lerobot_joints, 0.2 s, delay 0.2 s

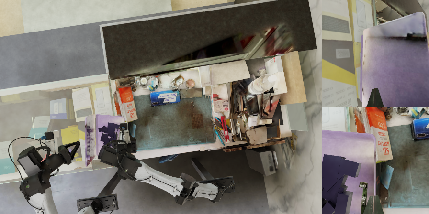R joints 57 135 141 -76 24 60, 344 88 192, 51 4 -86, -11 -99 -11, 3. L joints 16 87 85 -66 49 -2, 344 277 279, 45 -66 -61, -6 -70 71, 0. Camera 401 -88 1298, 4 -1 -100, -15 -99 0
{"right_j1.pos": 56.9, "right_j2.pos": 134.7, "right_j3.pos": 140.5, "right_j4.pos": -75.8, "right_j5.pos": 24.1, "right_j6.pos": 60.3, "right_grip.pos": 3, "left_j1.pos": 16.2, "left_j2.pos": 87.0, "left_j3.pos": 85.4, "left_j4.pos": -66.3, "left_j5.pos": 48.9, "left_j6.pos": -1.9, "left_grip.pos": 0}

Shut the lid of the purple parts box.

{"right_j1.pos": 57.0, "right_j2.pos": 134.7, "right_j3.pos": 139.6, "right_j4.pos": -74.7, "right_j5.pos": 24.7, "right_j6.pos": 60.7, "right_grip.pos": 0, "left_j1.pos": 8.6, "left_j2.pos": 85.0, "left_j3.pos": 83.7, "left_j4.pos": -60.4, "left_j5.pos": 44.9, "left_j6.pos": -10.2, "left_grip.pos": 0}
